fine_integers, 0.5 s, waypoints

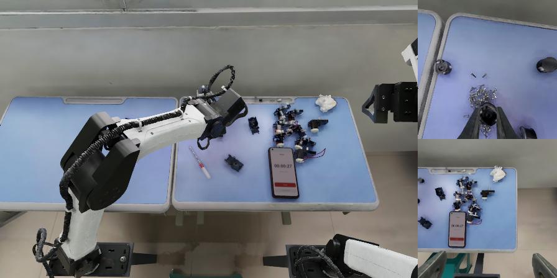R 275 -360 301, 47 -1 -88, -1 -100 1, 94. L 391 19 33, 53 12 -84, 18 -98 -3, 18. Camera 2 -1 703, 45 1 -89, 1 -100 0
27527,-36041,30051,30375,-188,7512,9400,39088,1931,3303,-29251,-2535,-8619,1816

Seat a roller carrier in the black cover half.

27525,-36039,30054,30376,-187,7514,9400,36319,21354,9393,-29510,-3211,-13081,392
